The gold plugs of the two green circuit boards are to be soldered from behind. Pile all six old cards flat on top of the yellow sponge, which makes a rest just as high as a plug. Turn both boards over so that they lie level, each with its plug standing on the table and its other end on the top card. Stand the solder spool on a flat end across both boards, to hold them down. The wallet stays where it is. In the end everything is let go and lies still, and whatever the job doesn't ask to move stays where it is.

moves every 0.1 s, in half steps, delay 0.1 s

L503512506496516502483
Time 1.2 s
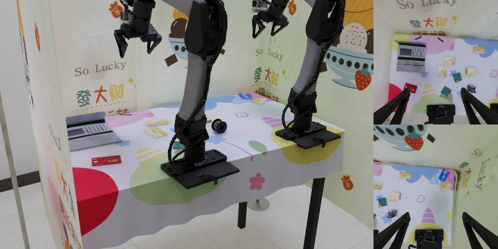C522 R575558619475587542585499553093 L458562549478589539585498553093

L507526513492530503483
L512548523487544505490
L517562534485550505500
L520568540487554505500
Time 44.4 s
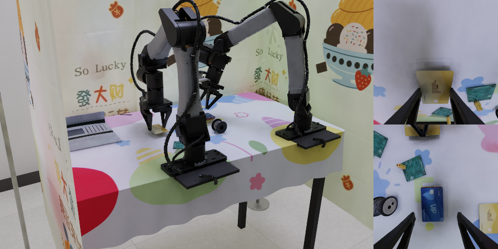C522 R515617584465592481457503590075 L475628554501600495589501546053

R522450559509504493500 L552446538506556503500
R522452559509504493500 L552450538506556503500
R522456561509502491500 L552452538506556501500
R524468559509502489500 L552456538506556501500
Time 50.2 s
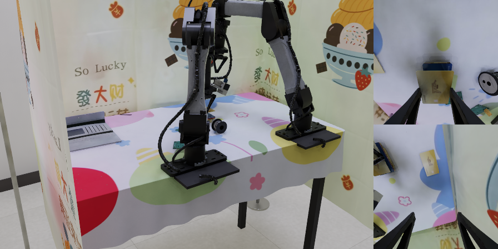C522 R529593627490599506477492597075 L515622582499600502546502411053

L499536492492498501500
L499534492492498501500
L499530492492500501500
L499516494
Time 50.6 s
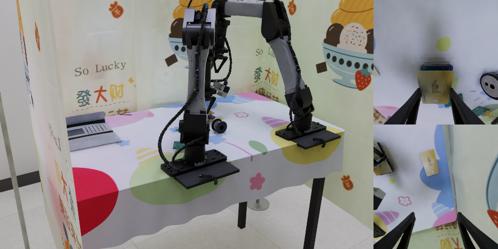C522 R529593627490599506477492597075 L515625581499600499546500411053

L500506498
hold
hold
hold
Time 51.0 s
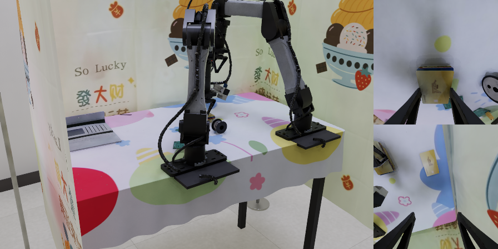C522 R529593627490599506477492597075 L515626581498600498546499411053

R496506498500498498500 L500500498500500500514
R492512497500496498500 L500498498500500500512
R486520497498494496500 L500476500500498500508
R483528494498494496500 L500454502
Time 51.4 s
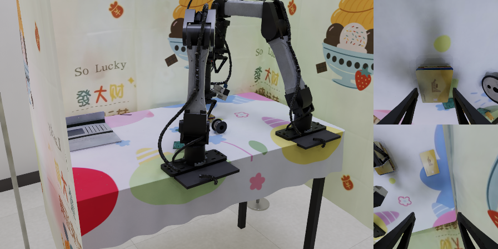C522 R529594627490599506477492597075 L515626581498600498546499411064

R479532492498492496500 L496446498504484496500
R477532490500490496500 L492444497511468495500
R479534490500492496500 L481446486513456493500
R481540490498492496500 L474444477513448491500
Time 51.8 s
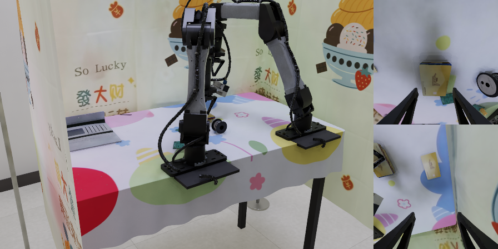C522 R525597626491599505474493596075 L515622580499600499552500415064

R483542490499492494500 L465450472513444491500
R483544492499492494500 L465454472513444489500
R481542490499490494500 L465460470513444489500
R481542490499490494500 L466462474513444489500
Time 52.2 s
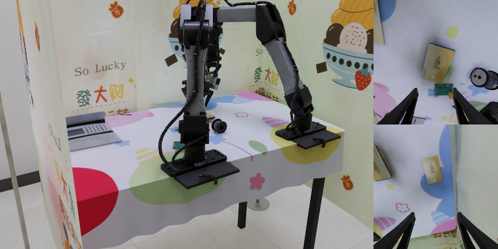C522 R522602625492600504471494595075 L509616576499600504572503430064

R481542488499490494500 L464462476515444490500
R483542488499492494500 L464464478517444488500
R483542488499492494500 L464464476517444488500
R485542490499492492500 L464466478517444488500
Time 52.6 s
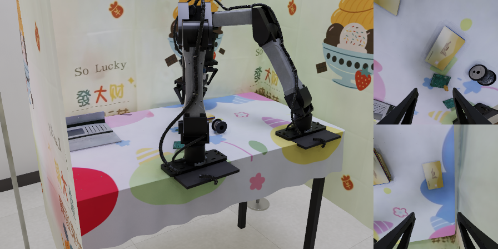C522 R518606624493600503467495594075 L503612570500600508588504452064

R485544490499492492500 L464466480519444490500
R485542490499490492500 L464468478519444490500
R483538490501490494500 L462468478519444490500
R481534492500490496500 L462468480519446490500
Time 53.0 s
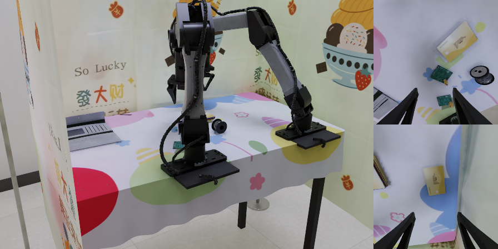C522 R515612623495600501464497593075 L497609565500599514597503478064

R481532492500490496500 L462470480519446490500
R481534494500490496500 L462472480517446492500
R483532494500492496500 L460470478517446492500
R482528496502492496500 L460470478519446492500
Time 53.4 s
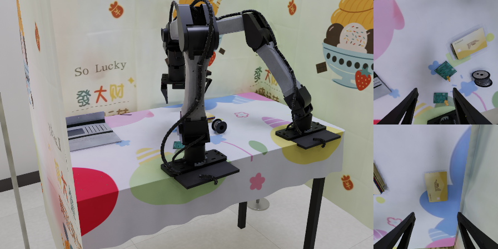C522 R513617621497600500460499592075 L490606560498598520600501504064

R484524496502490496500 L462472476519446492500
R484522496502490498500 L466474478517446492500
R488522497500490498500 L468474483517446492500
R490520499500490496500 L470476483517446492500
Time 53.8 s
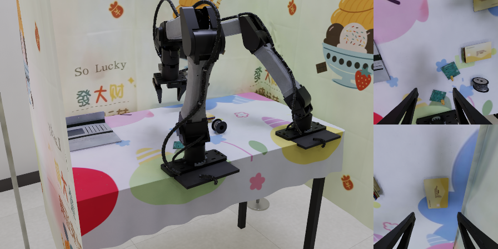C522 R511621620498600500457500590075 L484603556494597525595498531064

R492520499500490496500 L474478483517446492500
R494518497500490496500 L477478486517448492500
R501512494500492496500 L483482494515460495500
R500510496500492496500 L483484494515458495500
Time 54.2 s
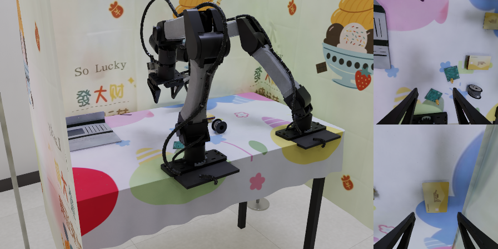C522 R509623620499600499454500589075 L481601553491596528585493553064

R500510498500492496500 L483484494515456495500
R500510498500492496500 L482484498514462497500
R500514496500494496500 L482482500514464499500
R502518496500494496500 L482484502514464501500
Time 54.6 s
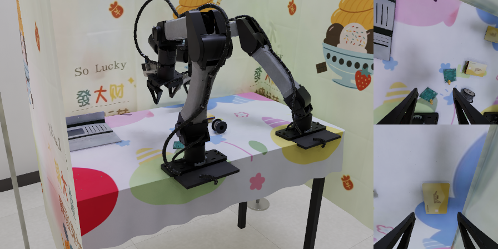C522 R509624620499600499453501588075 L480601551490595529574488566064

R502522496500496496500 L482484500514462501500
R502522496500496496500 L482484502512470503500
R505522494499496494500 L483484504512480503500
R509520493499496494500 L485486505510488505500
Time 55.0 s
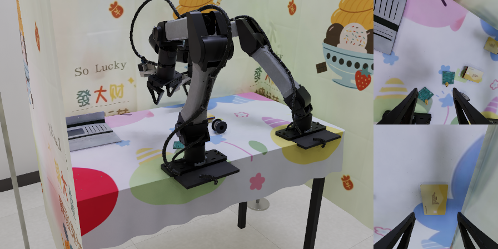C522 R508624621498600500452499588075 L479601551487595529564485576064

R509518493499496494500 L487486505508492505500
R509514493499496494500 L487486505507494507500
R509514491499498494500 L487486505507494507500
R509512493 L489488505508496505500
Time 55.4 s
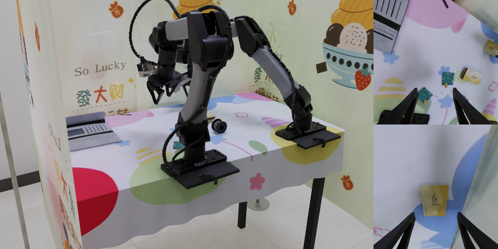C522 R508625621499600499451500587075 L479600551486594530561484577064

R507510493 L492492503506498505500
R502506496 L494496501
hold
hold
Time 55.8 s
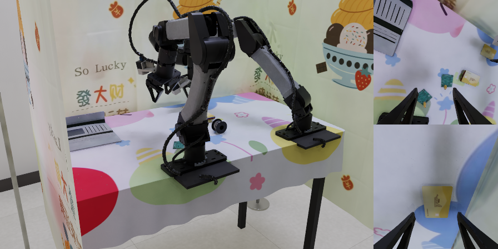C522 R509627620501600499451501587075 L478599551483593533561483578064

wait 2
R498512500
R496520500
R494526499500502500500
R492524501
R492514503
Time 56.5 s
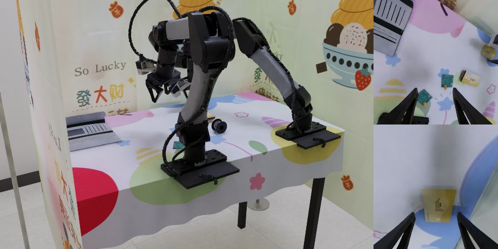C522 R509630619502600498451503587075 L478599551483593533560483578064

R491510505
R493512505
R496514504
R496516504
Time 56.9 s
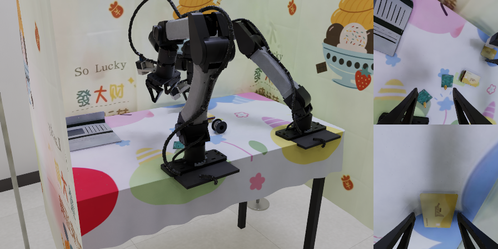C522 R509632619502600498450502587075 L478599551483593533560483578064

R496514504
R498514502
R498514502
R498514502
R498512502
R498514502
R498512502
R498512502
R498514502500504502472
R498514502500504502472
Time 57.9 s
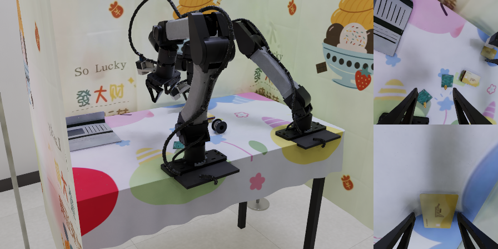C522 R509632620502600499450501587069 L478599551483593533561484578064

R500512498498504500484
R500512498498504500495
R500512498498504500495
R500512498498504500495
R500512498498504500505
R500512498
R500486498
R500460498
R504444480
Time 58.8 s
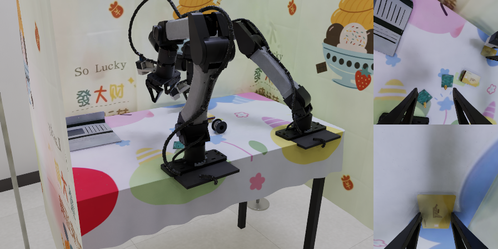C522 R509632620502600500450501587052 L478599551483593533561484578064

R506432462
R510432439
R514422421501504506500
R512414419505504511500
